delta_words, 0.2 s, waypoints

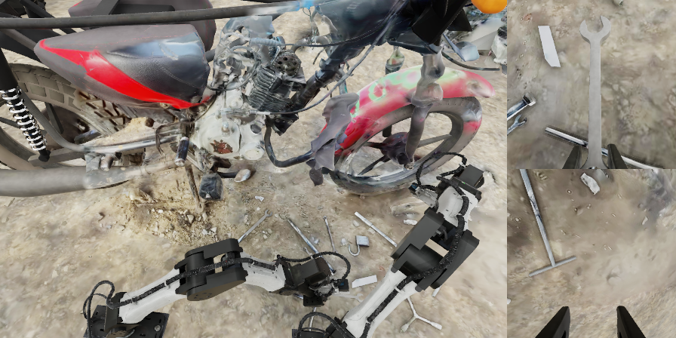R 637 738 441, 48 85 20, 69 -51 52, 35. L 264 912 245, 69 72 -3, -9 4 -100, 20. Camera 1040, 2 76 65, 100 -3 0

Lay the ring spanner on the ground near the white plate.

R tipaway 0 open 1 L right 25 down 38 near 33 tipnear 1 cw 9 tipleft 4 close 20
